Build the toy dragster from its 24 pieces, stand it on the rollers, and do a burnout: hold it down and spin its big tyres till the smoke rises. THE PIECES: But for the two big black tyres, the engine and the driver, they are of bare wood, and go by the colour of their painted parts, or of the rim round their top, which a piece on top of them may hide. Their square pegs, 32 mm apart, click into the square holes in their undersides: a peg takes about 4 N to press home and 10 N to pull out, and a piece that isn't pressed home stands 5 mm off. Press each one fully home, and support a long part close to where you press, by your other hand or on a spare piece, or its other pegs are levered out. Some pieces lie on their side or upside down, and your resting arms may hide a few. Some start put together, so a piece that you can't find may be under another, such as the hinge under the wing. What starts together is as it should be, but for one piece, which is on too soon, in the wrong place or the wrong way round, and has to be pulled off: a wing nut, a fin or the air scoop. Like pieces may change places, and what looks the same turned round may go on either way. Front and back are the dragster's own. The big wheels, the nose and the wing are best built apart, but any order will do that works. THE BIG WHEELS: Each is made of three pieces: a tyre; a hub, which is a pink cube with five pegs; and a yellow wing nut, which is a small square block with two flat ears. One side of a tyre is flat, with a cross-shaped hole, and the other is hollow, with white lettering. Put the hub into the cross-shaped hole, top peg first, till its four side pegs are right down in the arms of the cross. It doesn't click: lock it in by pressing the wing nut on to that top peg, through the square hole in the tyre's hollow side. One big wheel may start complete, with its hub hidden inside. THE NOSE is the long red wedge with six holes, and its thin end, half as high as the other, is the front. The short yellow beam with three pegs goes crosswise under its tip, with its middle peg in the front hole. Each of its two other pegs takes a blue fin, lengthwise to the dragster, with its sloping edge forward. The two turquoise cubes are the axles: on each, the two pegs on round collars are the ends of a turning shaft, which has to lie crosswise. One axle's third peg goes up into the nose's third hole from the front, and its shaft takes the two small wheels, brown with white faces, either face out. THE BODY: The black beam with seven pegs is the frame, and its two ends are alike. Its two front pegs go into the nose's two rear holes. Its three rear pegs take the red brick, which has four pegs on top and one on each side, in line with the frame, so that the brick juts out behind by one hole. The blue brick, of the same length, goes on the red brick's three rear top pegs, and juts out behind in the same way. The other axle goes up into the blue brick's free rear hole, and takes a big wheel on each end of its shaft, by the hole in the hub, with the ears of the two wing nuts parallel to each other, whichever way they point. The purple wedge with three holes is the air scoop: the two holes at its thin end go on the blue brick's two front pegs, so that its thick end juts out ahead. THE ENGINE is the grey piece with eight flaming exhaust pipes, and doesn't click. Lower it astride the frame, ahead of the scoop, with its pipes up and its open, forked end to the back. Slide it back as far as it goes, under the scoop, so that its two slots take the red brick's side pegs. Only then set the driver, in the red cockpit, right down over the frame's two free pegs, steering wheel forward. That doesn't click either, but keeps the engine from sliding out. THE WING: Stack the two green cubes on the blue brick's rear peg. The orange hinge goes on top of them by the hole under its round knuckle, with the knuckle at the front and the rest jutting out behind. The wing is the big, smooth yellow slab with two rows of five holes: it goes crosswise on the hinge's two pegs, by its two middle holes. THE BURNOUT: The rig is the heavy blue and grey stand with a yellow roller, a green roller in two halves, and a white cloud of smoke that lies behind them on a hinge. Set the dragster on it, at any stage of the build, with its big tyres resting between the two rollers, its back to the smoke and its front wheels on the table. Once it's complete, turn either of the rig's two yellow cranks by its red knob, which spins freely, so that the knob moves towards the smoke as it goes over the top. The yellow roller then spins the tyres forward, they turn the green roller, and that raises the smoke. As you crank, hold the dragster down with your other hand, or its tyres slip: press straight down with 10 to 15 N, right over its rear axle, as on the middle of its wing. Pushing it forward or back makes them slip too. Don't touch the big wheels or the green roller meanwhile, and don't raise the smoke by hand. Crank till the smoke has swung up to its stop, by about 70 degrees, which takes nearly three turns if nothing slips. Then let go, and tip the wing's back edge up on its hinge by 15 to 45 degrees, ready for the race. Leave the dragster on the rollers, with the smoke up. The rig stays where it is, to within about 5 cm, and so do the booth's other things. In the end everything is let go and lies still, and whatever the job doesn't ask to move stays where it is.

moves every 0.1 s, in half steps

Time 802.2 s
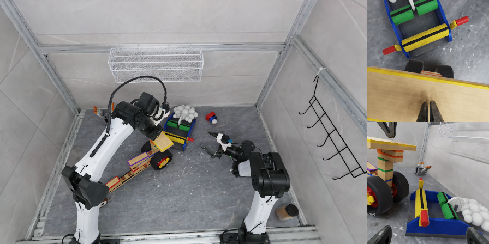C552 R529691369410496542542479588079 L474672363524592532578501437006

L440470451502516494540
L438474445504518492538
L447490440502520492524
L453506442502522494510
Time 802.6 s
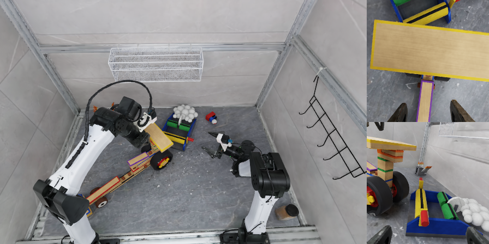C552 R529691369410496542542479588079 L461669353527592529575499433049

L454516450502520494508
L454520452502520496500
L458530458502520496500
L464540462504520496500
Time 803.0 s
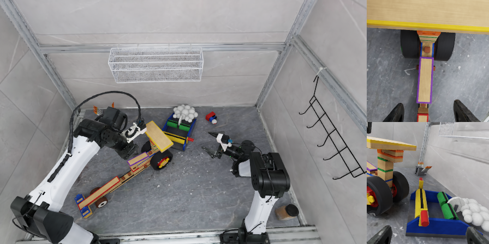C552 R529691369410496542542479588079 L451674343528592526571498429054

L473542471504518496500
L479544479504512496500
L483538487504508498500
L484536491504506498500
